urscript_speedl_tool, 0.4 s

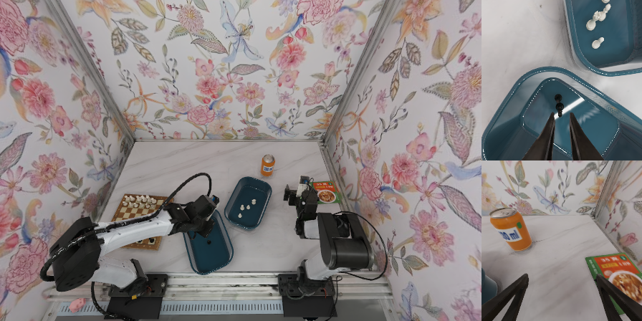R 267 793 490, 10 34 94, 100 -3 -9, 95. L -126 816 324, 25 92 30, 84 -5 -54, 22. Camera 882, 1 77 63, 100 -1 0

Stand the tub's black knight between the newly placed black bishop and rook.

speedl(in_tool([0.000, 0.000, 0.000, 0.00, 0.00, 0.00]), a=5) # right
rq_move(0) # right
speedl(in_tool([0.000, 0.001, 0.000, 0.01, 0.00, 0.00]), a=5) # left
rq_move(194) # left
